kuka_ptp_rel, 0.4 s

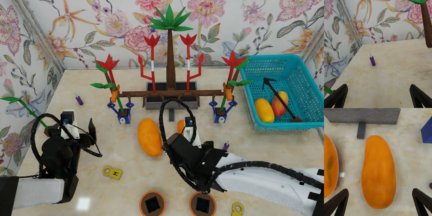R joints 53 98 55 -16 33 40, 304 -48 72, 69 3 -72, 6 -100 2, 92. L joints 2 87 13 63 -9 10, 367 342 125, 97 19 -16, 16 -97 -21, 93. Camera -2 -1 710, 59 7 -80, 4 -100 -5

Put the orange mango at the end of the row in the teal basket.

R: PTP_REL {A1 -3.10, A2 3.27, A3 -0.55, A4 9.21, A5 -4.64, A6 -5.81}
R: GRIP(92.6)
